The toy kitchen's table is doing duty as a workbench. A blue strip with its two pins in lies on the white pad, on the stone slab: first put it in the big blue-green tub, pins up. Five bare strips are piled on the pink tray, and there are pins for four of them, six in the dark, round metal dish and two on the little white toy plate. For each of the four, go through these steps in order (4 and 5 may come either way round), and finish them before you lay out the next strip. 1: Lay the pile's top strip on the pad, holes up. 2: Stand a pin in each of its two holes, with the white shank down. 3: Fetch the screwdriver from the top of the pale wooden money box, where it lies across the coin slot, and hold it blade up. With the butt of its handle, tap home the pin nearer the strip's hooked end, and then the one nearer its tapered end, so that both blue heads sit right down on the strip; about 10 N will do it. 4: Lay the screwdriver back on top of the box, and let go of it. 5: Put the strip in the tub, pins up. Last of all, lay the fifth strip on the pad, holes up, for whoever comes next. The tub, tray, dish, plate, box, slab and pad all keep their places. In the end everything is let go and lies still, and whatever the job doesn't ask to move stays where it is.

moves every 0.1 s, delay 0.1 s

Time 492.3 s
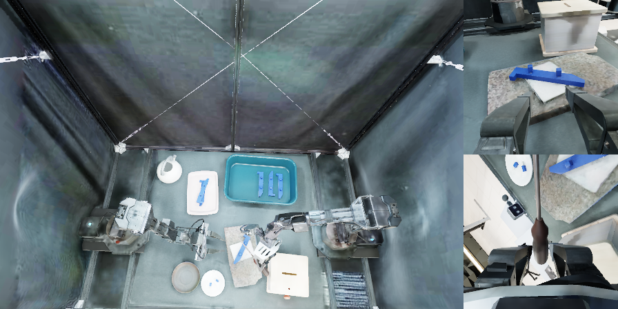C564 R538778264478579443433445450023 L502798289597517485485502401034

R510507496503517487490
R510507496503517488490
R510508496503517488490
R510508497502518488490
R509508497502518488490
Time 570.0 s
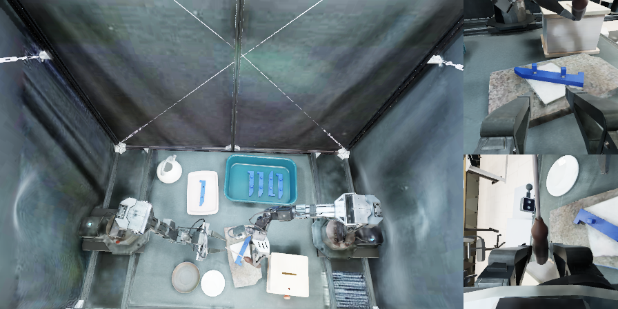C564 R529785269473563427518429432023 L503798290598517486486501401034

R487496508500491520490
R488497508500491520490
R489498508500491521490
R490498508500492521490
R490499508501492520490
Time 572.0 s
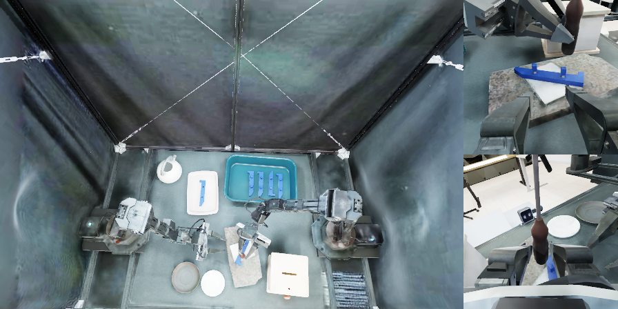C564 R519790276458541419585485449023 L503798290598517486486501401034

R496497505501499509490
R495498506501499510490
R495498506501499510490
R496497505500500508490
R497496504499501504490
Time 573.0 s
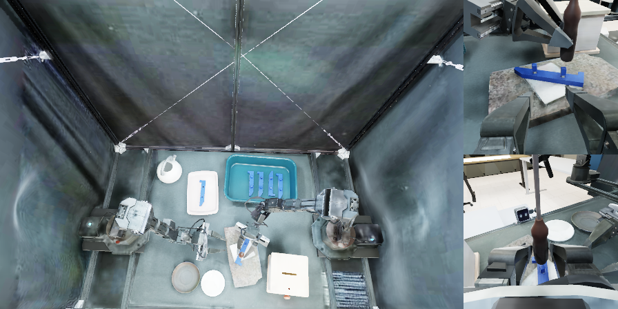C564 R517791277455537419587498451023 L503798290598517486486501401034

R499497502
R500497501
R500498500
R500497500
R500497500
R500497500
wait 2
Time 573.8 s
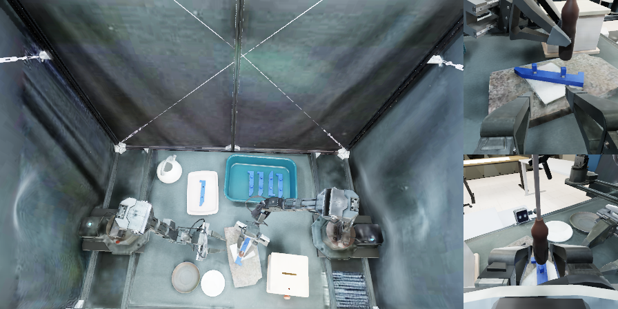C564 R517790277455537419587498451023 L503798290598517486486501401034

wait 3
R500503500
R500504500
R500505500
R501507500
R501508500
R501509501
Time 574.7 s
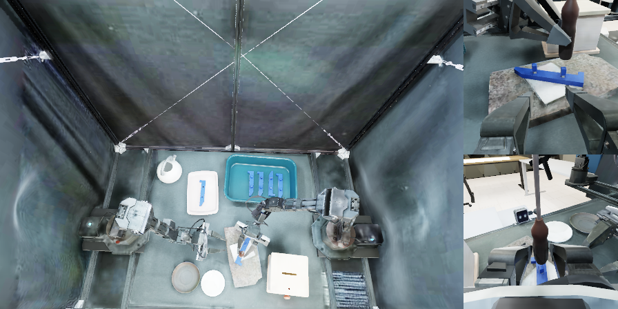C564 R517790277454536419587500451023 L503798290598517486486501401034

R500509501
R500508500
R500507499
R500507499
R500507499
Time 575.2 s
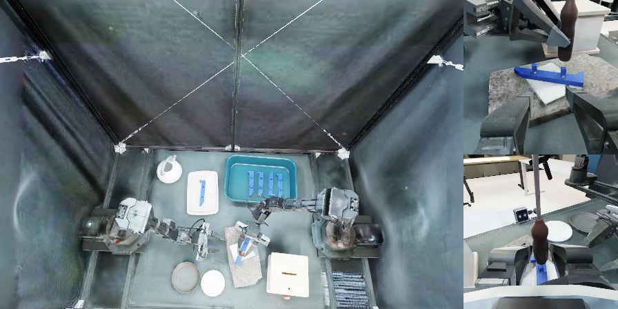C564 R517791277454536419587500451023 L503798290598517486486501401034

R500505500
R500503500
hold
hold
hold
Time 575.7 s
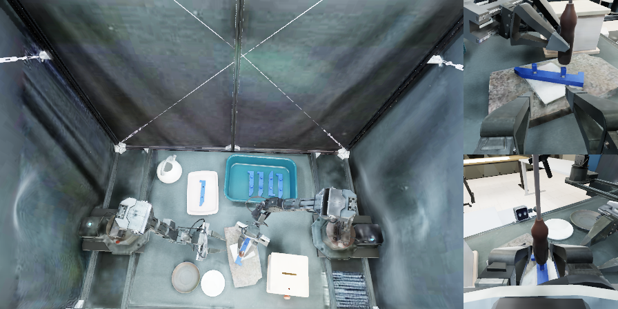C564 R517793277455537419587499451023 L503798290598517486486501401034

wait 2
R500502501
R500504501
R500505501
R500506501
R500505500
R501505501
R503505501
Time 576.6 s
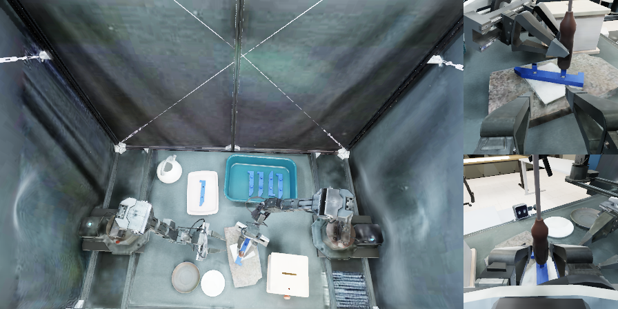C564 R517795278454536419587499451023 L503798290598517486486501401034

R504507501
R504508502
R505509502
R505510501
R505509502
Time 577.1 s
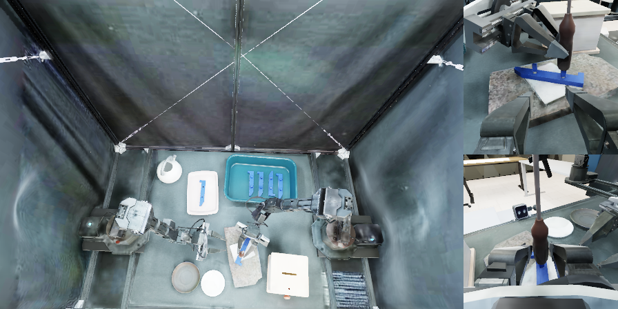C564 R517795278454535419587500450023 L503798290598517486486501401034

R505510502
R506511502
R506512503
R507514503
R508515502502500497490
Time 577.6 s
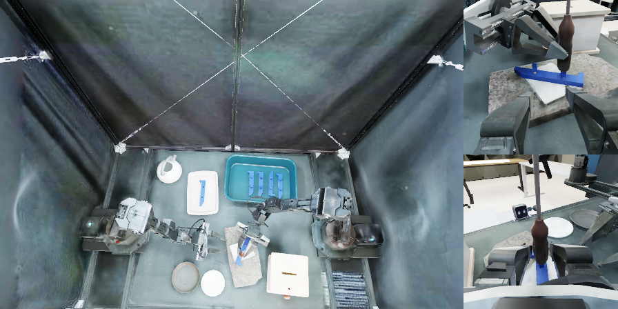C564 R517796278453534418587501451023 L503798290598517486486501401034

R508515503502500497490
R508515502502500496490
R507515502502500496490
R507515502502500496490
R507515502502500496490
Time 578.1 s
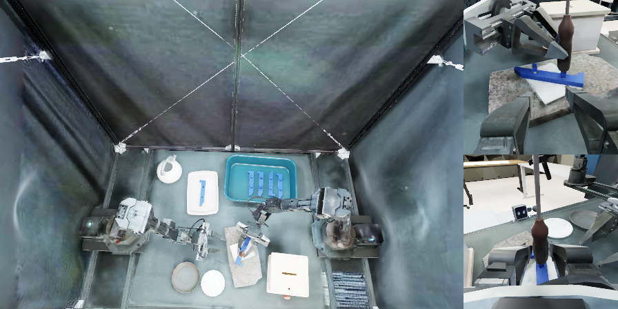C564 R517796278452533418587501450023 L503798290598517486486501401034

R507514502502499496490
R507514502503499496490
R508515502503499496490
R509514501503499496490
R510513500503499497490
R511512499503499497490
R510512499502499496490
R509513499502499496490
R509513500502499496490
R509513500502499496490
R508513500502499496490
R509513499502498496490
R509513499502498496490
R509513499502498496490
R502496499503498497490
R496480499503498497490
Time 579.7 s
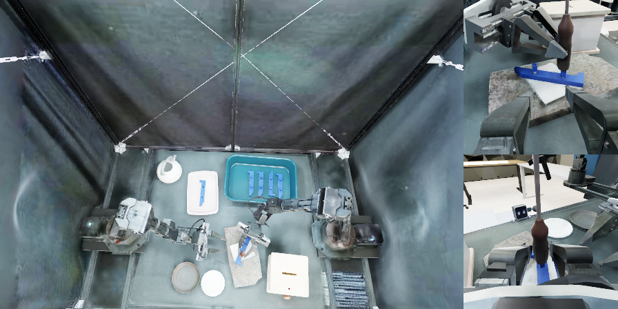C564 R518796278453534419586500450023 L503798290598517486486501401034

R498482505502499498490
R500485508
R502490510
R502491512
R503492511
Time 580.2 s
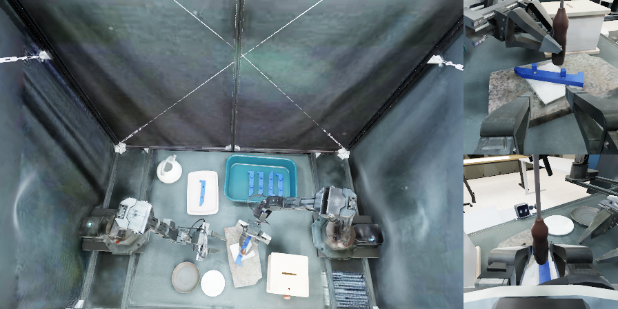C564 R519794281455537419587498450023 L503798290598517486486501401034

R503492510
R503493507
R503493506
R503493506
R504493506
